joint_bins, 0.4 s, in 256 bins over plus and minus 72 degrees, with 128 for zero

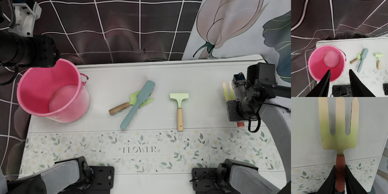R joints -11 69 41 -51 7 -15, 208 -292 65, 16 -15 -98, 3 -99 16, 22. L joints 11 76 97 -82 7 10, 280 265 308, 50 -2 -87, -2 -100 1, 45. Camera -3 0 700, 40 4 -92, 2 -100 -4

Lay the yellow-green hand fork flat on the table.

128 133 121 135 127 128 0 128 128 128 128 128 128 122
